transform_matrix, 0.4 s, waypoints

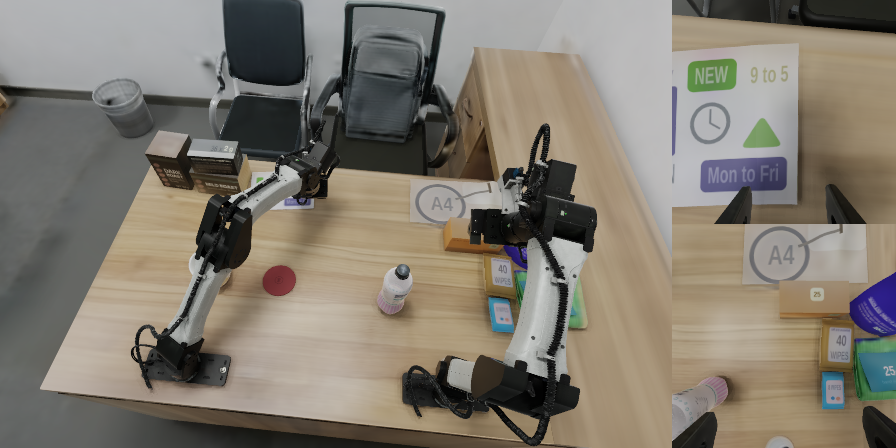R 272 -351 305, 48 0 -88, 2 -100 1, 94. L 524 74 64, 50 6 -86, 10 -99 -1, 47. Camera -152 -39 942, 54 2 -84, 9 -100 3
right matrix: 0.879 0.020 0.477 0.272 0.020 -1.000 0.004 -0.351 0.477 0.006 -0.879 0.305; gripper: 0.094
left matrix: 0.858 0.102 0.503 0.524 0.085 -0.995 0.057 0.074 0.506 -0.006 -0.862 0.064; gripper: 0.047

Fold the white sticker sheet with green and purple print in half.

left matrix: 0.851 0.110 0.513 0.549 0.088 -0.994 0.068 0.070 0.518 -0.013 -0.856 0.039
